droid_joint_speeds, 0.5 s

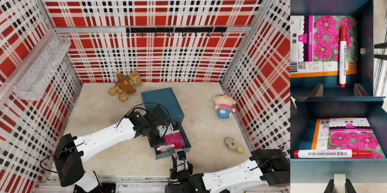R joints 97 76 28 -27 68 74, 131 -85 112, 90 20 -38, 22 -98 0, 13. L joints -55 90 76 -51 10 20, 192 -20 182, 10 -45 -89, -97 -22 1, 41. Camera -123 56 881, 64 0 -77, 0 -100 -1

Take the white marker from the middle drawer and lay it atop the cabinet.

[0.00, 0.00, 0.00, 0.00, 0.00, 0.00, 1.00, -0.08, 0.38, 0.16, 0.05, 0.05, -0.06, 0.67]
